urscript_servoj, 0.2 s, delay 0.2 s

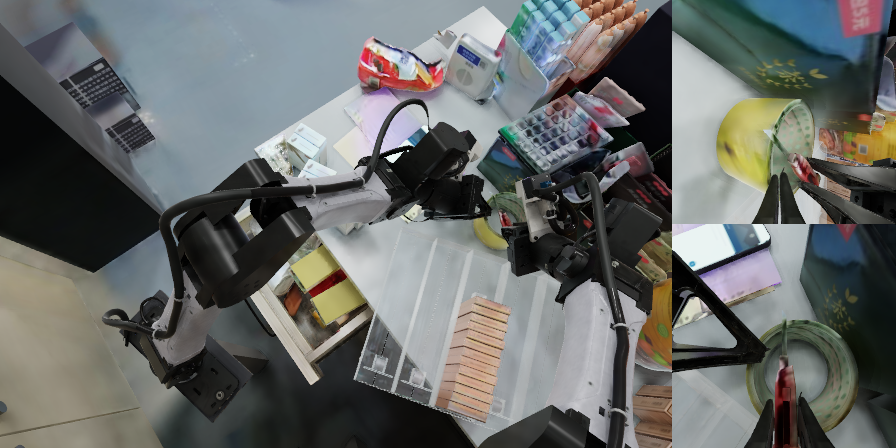R joints 4 125 98 -37 -29 -45, 506 -89 535, 35 52 -78, 83 -56 0, 16. L joints -16 124 80 5 33 -55, 508 -34 530, 48 -70 -53, 13 -54 83, 0. Camera 150 -1 1218, 25 20 -95, 64 -77 0
servoj([0.0696, 2.1852, 1.7072, -0.6524, -0.5022, -0.7832]) # right
rq_move(211) # right
servoj([-0.2763, 2.1677, 1.3926, 0.0947, 0.5792, -0.9603]) # left
rq_move(255) # left

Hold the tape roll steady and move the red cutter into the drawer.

servoj([0.0416, 2.0902, 1.8228, -0.8177, -0.5107, -0.8218]) # right
rq_move(224) # right
servoj([-0.2778, 2.1921, 1.3593, 0.0865, 0.5536, -0.9661]) # left
